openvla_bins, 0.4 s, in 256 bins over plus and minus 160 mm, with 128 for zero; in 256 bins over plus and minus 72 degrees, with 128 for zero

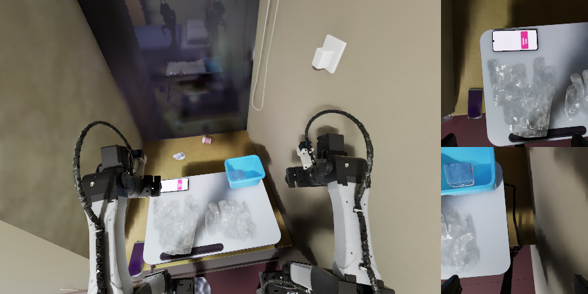R 284 112 646, -3 26 97, 100 -6 4, 93. L -256 139 624, 0 23 97, 100 -6 2, 92. Camera 877, 0 -67 -75

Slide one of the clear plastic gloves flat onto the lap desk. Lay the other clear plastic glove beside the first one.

128 128 128 128 128 128 255 128 128 128 128 128 128 255
